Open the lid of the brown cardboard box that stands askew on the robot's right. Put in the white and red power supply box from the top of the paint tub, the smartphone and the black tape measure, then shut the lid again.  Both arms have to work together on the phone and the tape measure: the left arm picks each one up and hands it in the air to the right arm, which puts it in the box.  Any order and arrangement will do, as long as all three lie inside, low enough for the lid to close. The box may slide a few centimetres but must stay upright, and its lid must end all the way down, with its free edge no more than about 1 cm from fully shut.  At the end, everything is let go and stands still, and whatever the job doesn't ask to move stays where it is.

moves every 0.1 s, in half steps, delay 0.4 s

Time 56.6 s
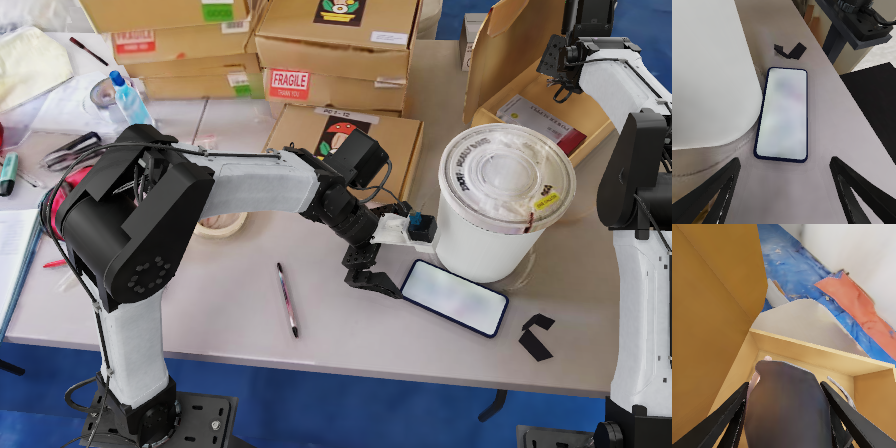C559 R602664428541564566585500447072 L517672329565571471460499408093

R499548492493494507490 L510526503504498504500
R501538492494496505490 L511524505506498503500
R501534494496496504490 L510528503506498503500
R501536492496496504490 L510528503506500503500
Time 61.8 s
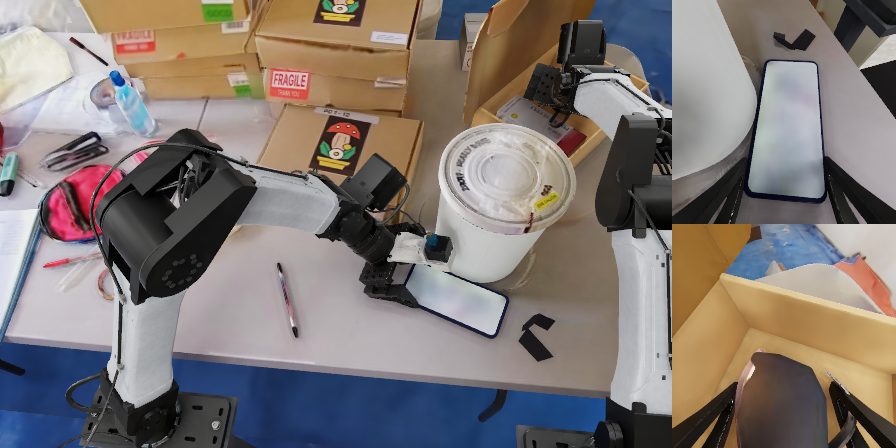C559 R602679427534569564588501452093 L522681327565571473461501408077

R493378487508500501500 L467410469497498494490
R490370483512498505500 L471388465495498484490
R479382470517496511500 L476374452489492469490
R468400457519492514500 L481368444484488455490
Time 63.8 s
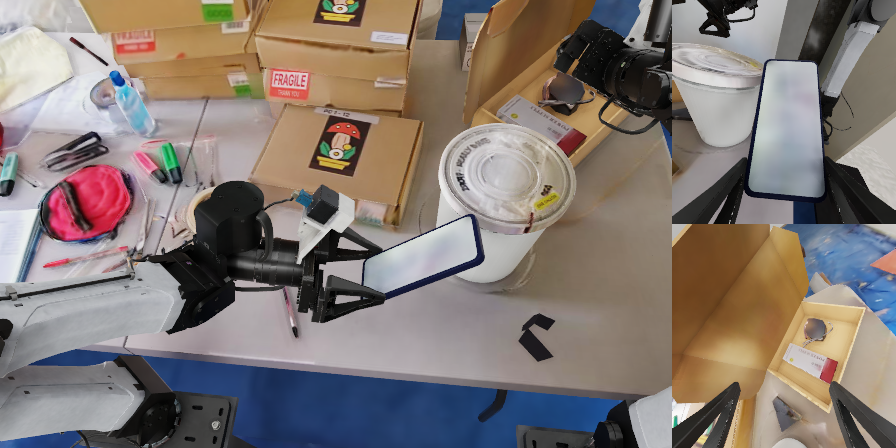C559 R580623386499556583586543473093 L503637313598518494500468405077

R444434479524486524500 L475416530493488465490
R438432478526484526500 L475410532491486465490
R444444483522486522500 L475418530495486468490
R438442482522484524500 L473414537493484467490
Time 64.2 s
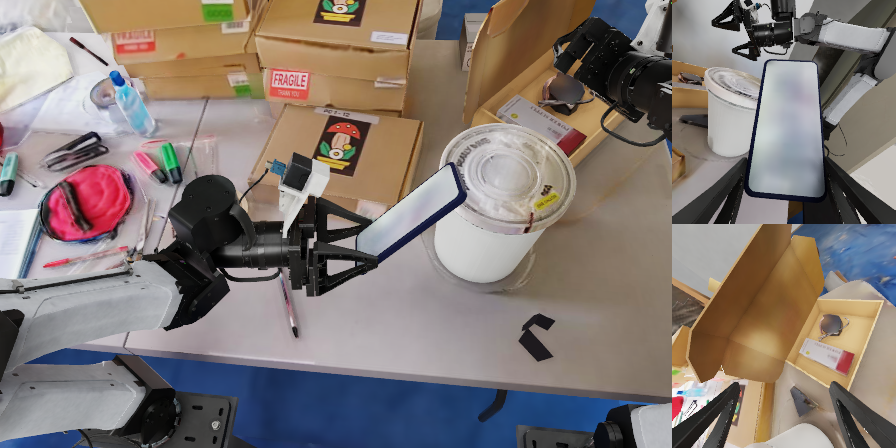C559 R573616378488548587582554481093 L501629322600504504505453412077

R434440480522482526500 L472410543491480465490
R442450485520484522500 L475416536495482468490
R436446484522484526500 L475408538495480464490
R430444482523482528500 L477400538495480462490
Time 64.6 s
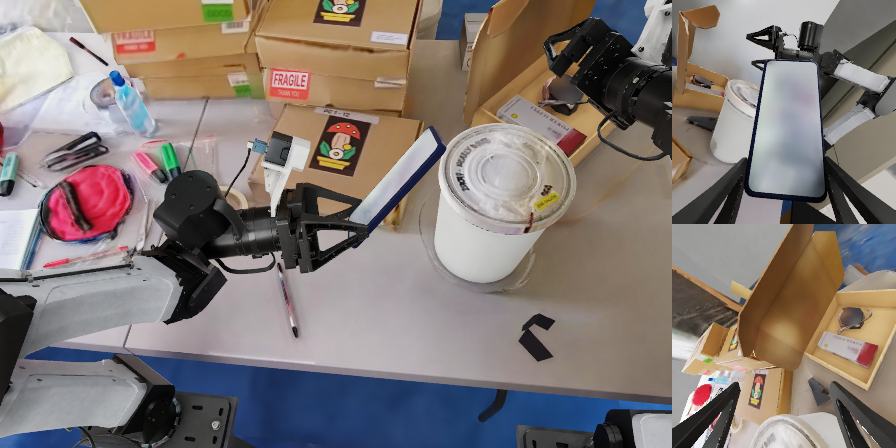C559 R566610373479542588578562489093 L499625326599497510506444418077

R441454487520484524500 L481404532499482466490
R434450486520482524500 L483398532497480462490
R430448484521480528500 L483396532494480458490
R441456487518484522500 L484402524501482462490
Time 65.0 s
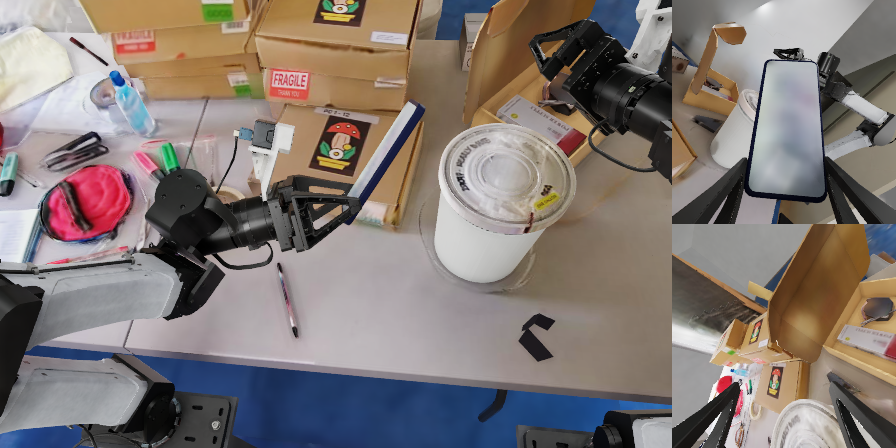C559 R556606367468534588570571498093 L497621333597491521508430429077

R434454486520482526500 L490400519498482460490
R428452484521480528500 L493396513494484456490
R441458489518484524500 L493402509501486462490
R434452486520482526500 L493398509498486458490
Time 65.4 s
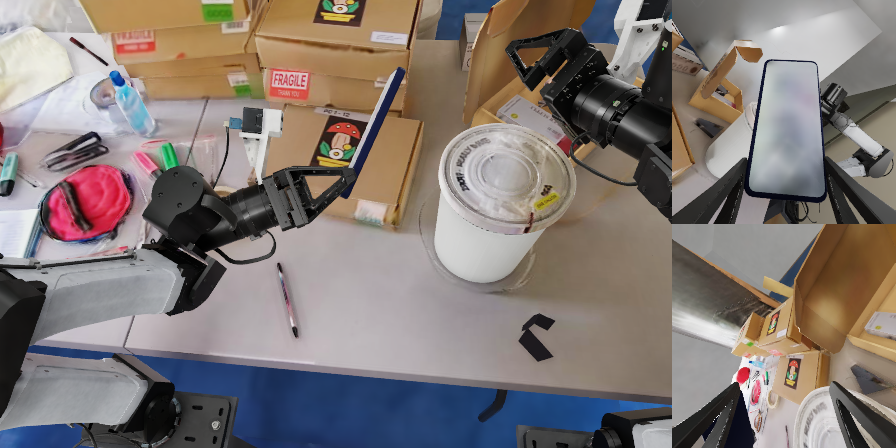C559 R548604363458528586563577506093 L496618338594486531508422438077

R430448482521480528500 L493398509496484454490
R441452487520484524500 L492402503500486458490
R436450484520482526500 L494398503498486454490
R434448482521482528500 L494396503495484450490
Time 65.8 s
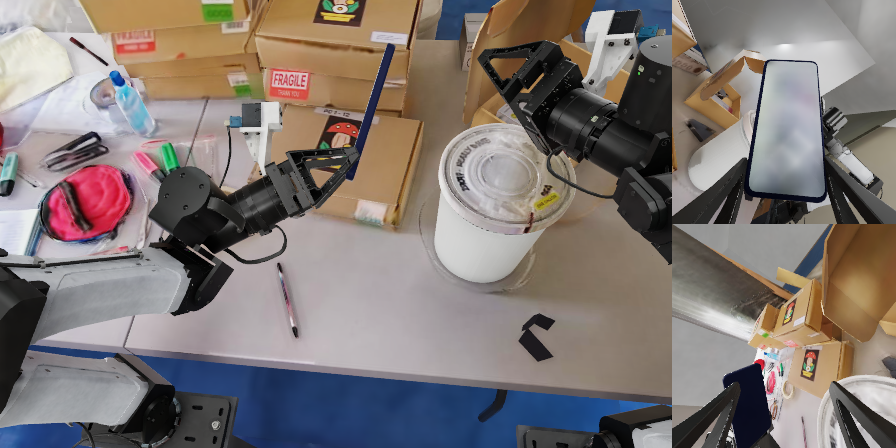C559 R538603359449521583554583513093 L497615341590482539505414449077

R442452485518484524500 L492398499502488454490
R447452487518486524500 L488400497504488457490
R453452490518488524500 L482402498509488461490
R451460488516486523500 L485402493509490461490
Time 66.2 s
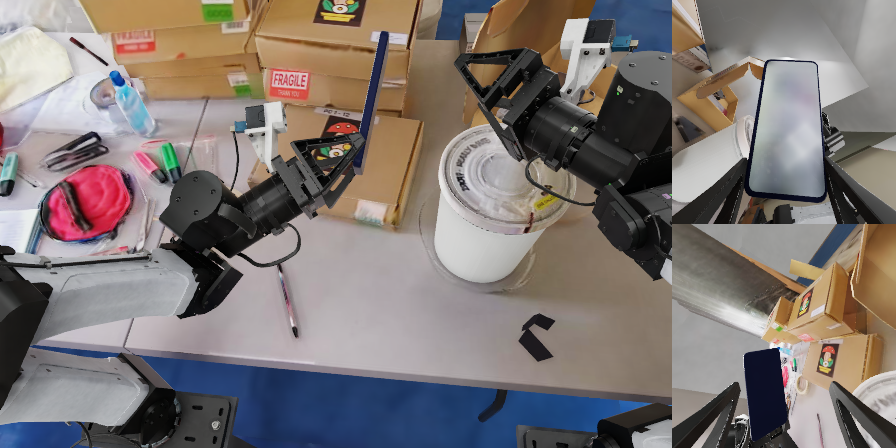C559 R529601355440513579545587520093 L500612342586478547498408461077

R457466492516488521500 L485406491511494465490
R472470501514494517500 L483410491513494469490
R474476502511494515500 L481414492518496472490
R474478504509494513500 L481416488520498474490
